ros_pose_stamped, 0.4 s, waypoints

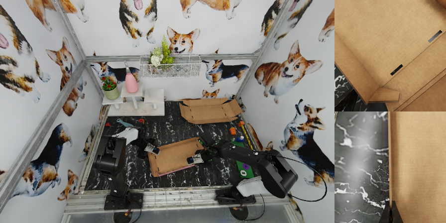R 178 -113 37, -5 42 -91, 97 24 6, 3. L 262 164 33, -14 -48 -87, -87 48 -12, 91. Camera -121 78 895, 65 -3 -76, -4 -100 0
right_pose: {position: {x: 0.1784, y: -0.1131, z: 0.0372}, orientation: {x: -0.598, y: -0.772, z: -0.156, w: 0.151}}
right_gripper: {position: 0.0025}
left_pose: {position: {x: 0.2618, y: 0.1638, z: 0.0327}, orientation: {x: 0.480, y: -0.839, z: 0.177, w: 0.186}}
left_gripper: {position: 0.0914}

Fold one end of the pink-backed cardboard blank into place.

right_pose: {position: {x: 0.1672, y: -0.1298, z: 0.0228}, orientation: {x: -0.620, y: -0.764, z: -0.111, w: 0.140}}
right_gripper: {position: 0.0000}
left_pose: {position: {x: 0.2547, y: 0.1648, z: 0.0311}, orientation: {x: 0.487, y: -0.835, z: 0.167, w: 0.194}}
